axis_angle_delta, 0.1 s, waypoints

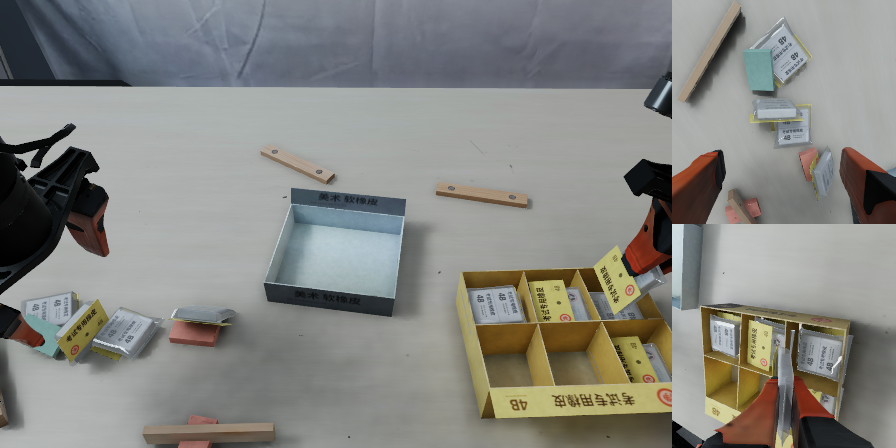R 323 -263 103, 1 44 -90, 8 -90 -44, 8. L 287 221 107, 18 -4 -98, 92 -36 18, 81. Camera -11 -12 476, 71 2 -71, 2 -100 -1

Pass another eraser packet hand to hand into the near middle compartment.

right position: 0.7 -0.3 -0.3; rotation: -0.62 0.49 -0.62 3.3; gripper: 0.0
left position: -0.3 0.1 -0.6; rotation: 0.91 -0.22 -0.35 2.7; gripper: 8.2
